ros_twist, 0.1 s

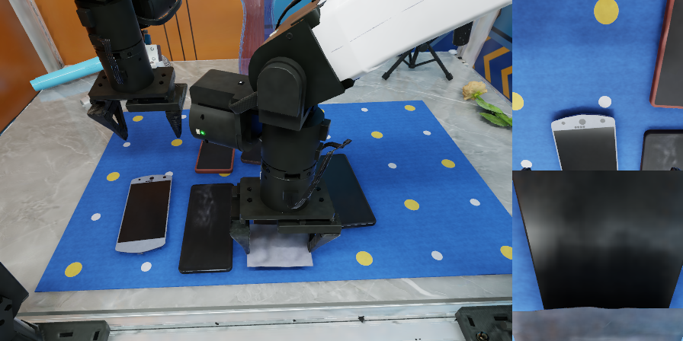R 115 -1 37, -11 6 -99, 0 -100 -6, 78. L 285 186 105, 8 0 -100, 0 -100 0, 81. Camera -108 26 392, 72 0 -70, -3 -100 -3

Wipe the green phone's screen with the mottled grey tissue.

right_twist: {linear: {x: 0.000, y: 0.000, z: 0.000}, angular: {x: 0.00, y: 0.00, z: 0.00}}
right_gripper: {position: 0.067}
left_twist: {linear: {x: 0.000, y: 0.000, z: 0.000}, angular: {x: 0.00, y: 0.00, z: 0.00}}
left_gripper: {position: 0.080}
